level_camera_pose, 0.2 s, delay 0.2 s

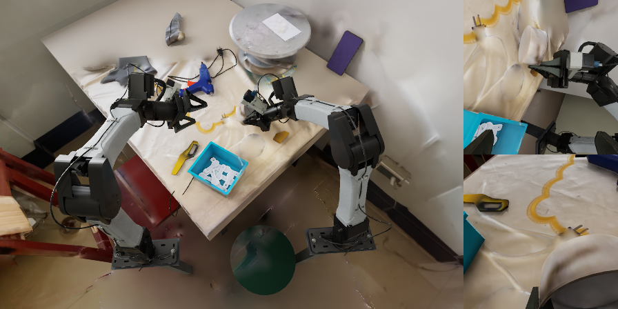R 38 787 553, -80 58 12, 24 13 96, 4. L -122 662 499, 82 49 30, 50 -87 4, 92. Camera 870, -2 88 47, 100 2 0
R509697388420558512524513596004 L469666375582549530550413504092

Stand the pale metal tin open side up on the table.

R508692387433572516526503596000 L457660370569563536568427499092
